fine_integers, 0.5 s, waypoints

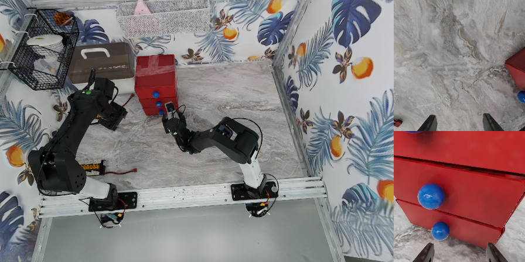R 371 49 94, 91 32 -28, 33 -94 -1, 51. L 309 258 153, 22 -2 -98, 80 -57 19, 48. Camera -147 -48 909, 45 -3 -89, -7 -100 -1
37110,4929,9375,-23313,-3884,-17415,5094,30895,25810,15291,26630,13938,2745,4789

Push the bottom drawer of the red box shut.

35793,5161,10865,-23149,-3952,-17519,6050,30919,25789,15282,26696,13995,2765,4814
